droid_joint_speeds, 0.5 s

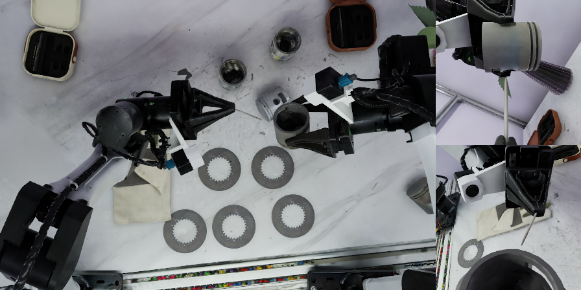R joints 4 108 99 -83 -65 -69, 338 -125 240, -9 90 -42, 92 -9 -38, 57. L joints -23 122 60 81 63 50, 369 -18 204, 4 -99 15, -40 -15 -90, 2. Camera 274 12 865, 5 -2 -100, -1 -100 2

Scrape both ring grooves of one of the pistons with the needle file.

[0.00, -0.01, 0.00, 0.00, 0.00, 0.01, 0.83, 0.00, 0.00, 0.01, 0.00, 0.01, 0.00, 1.00]
